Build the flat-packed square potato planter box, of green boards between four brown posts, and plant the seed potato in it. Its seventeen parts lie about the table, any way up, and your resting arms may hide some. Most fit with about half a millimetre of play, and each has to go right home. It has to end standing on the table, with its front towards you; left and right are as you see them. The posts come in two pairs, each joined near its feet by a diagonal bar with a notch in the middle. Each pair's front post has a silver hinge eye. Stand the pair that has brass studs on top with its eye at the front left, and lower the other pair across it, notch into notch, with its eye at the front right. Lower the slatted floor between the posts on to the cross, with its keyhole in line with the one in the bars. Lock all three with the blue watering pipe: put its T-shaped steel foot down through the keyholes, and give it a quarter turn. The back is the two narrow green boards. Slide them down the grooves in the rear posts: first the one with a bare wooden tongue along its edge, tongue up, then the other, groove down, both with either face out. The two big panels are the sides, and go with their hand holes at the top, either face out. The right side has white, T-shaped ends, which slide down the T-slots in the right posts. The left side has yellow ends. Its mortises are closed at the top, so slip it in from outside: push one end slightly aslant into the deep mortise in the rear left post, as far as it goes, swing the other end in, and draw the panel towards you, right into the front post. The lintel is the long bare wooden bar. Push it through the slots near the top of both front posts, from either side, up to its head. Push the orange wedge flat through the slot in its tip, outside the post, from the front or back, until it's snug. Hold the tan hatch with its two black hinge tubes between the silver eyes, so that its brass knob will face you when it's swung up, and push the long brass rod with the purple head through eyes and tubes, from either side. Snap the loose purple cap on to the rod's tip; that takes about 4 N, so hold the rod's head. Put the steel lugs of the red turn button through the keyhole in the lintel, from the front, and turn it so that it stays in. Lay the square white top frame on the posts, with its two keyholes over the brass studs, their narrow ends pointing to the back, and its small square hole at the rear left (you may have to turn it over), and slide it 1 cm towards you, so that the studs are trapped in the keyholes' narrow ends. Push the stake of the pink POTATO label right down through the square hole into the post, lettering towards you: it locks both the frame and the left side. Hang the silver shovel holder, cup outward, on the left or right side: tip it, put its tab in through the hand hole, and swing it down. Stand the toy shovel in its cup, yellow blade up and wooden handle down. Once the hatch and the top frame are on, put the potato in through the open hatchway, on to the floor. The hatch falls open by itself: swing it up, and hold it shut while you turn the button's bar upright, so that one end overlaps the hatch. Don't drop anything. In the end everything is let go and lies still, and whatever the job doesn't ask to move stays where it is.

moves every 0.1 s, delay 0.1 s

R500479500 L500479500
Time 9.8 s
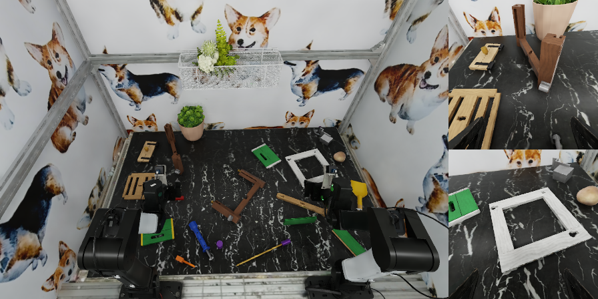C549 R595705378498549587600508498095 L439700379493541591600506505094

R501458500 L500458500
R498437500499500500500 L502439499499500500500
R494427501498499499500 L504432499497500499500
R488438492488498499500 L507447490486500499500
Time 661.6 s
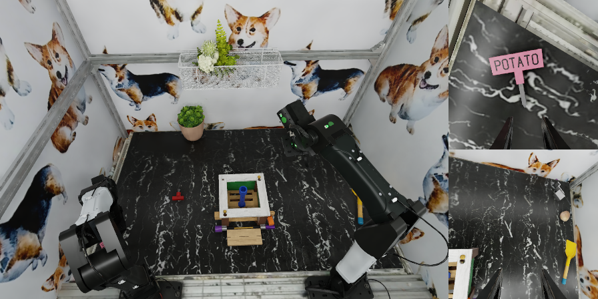C549 R561644376518578560597474505042 L401706326481597488448501585031

L493501490498490503500
L493501490498490503500
L494501490498491503500
L496501492498494502500
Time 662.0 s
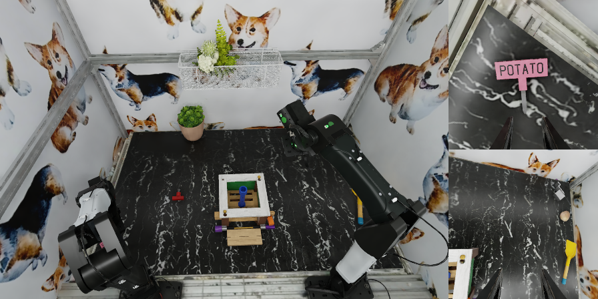C549 R561644376518578560597474505042 L400706324481597486440500580031

L498501495498497502500
L498500496
L499500497
L499500497
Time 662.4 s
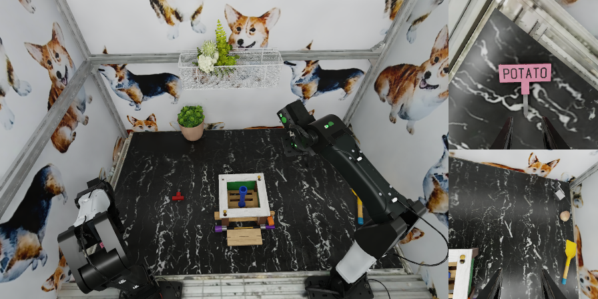C549 R561644376518578560597474505042 L399706323480597485437500578031

L499500498
hold
hold
hold
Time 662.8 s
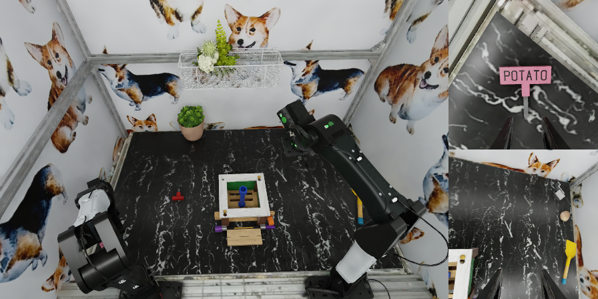C549 R561644376518578560597474505042 L399706322479596484437500577031

hold
hold
L498511498
L496519496
L495521496
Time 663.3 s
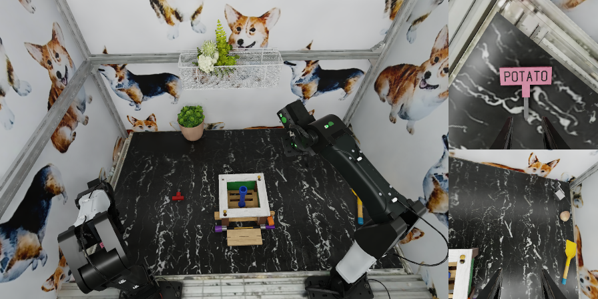C549 R561644376518578560597474505042 L399707321479596483437500577031

L493521498
L491519501
L492518502
L493516502
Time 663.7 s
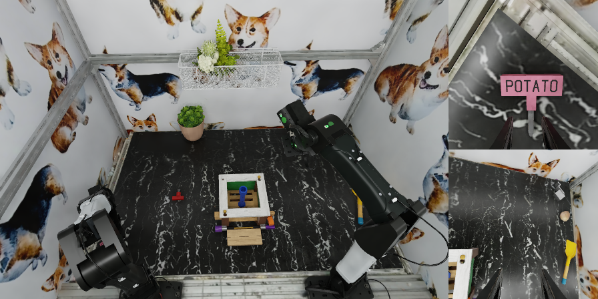C549 R561644376518578560597474505042 L398713319480596483436500577031

L494513502
L494512501
L494512500
L495512500
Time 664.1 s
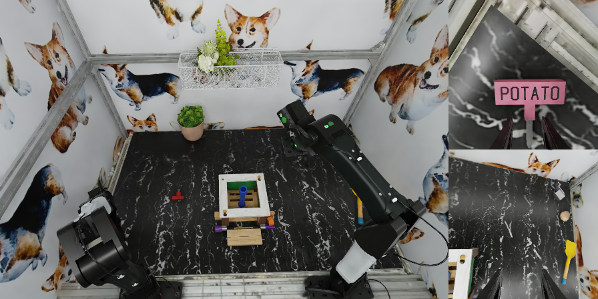C549 R561644376518578560597474505042 L397716319479596483436499577031

L496512500
L497509500
L497506501
L497504501
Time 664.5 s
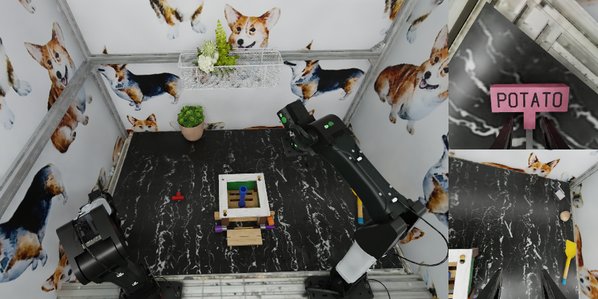C549 R561644376518578560597474505042 L396718319479596484436499577031

L498504500
L498504500
L498504500
L498503500
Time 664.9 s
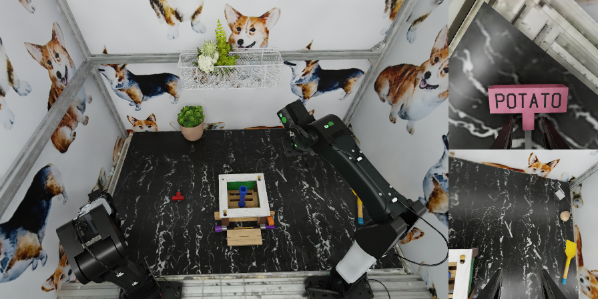C549 R561644376518578560597474505042 L396719319479596484436499577031

hold
hold
hold
hold
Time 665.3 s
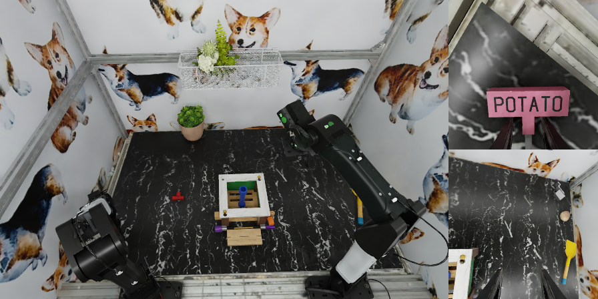C549 R561644376518578560597474505042 L396720319479596483437500578031

L500500500500499500469
L500500500500499500469
L500499501500499500488
L500499500500499500490
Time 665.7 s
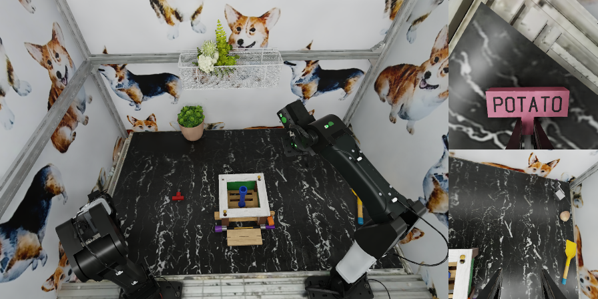C549 R561644376518578560597474505042 L396720319479596483437500578011

L500499500500499500490
L500499500500499500490
L500495501
L500491501
L500478500
L501466499
L502470498
